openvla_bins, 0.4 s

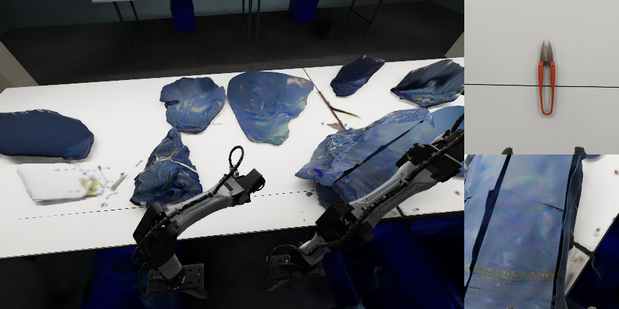R 581 37 633, 55 4 83, 67 57 -47, 46. L 11 166 827, -6 17 98, 99 -10 8, 40. Camera 882, -2 -62 -78

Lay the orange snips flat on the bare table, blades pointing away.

128 128 128 128 128 128 128 128 128 128 128 128 128 108
